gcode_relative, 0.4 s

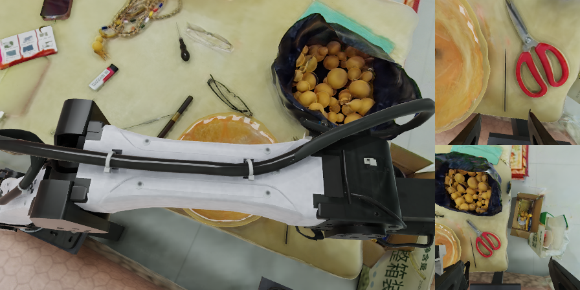R 279 -329 313, 48 0 -88, -1 -100 -1, 92. L 183 -170 105, 23 -2 -97, 21 -97 7, 49. Camera 49 -79 576, 35 14 -93, 37 -93 0

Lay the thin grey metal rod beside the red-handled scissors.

M2
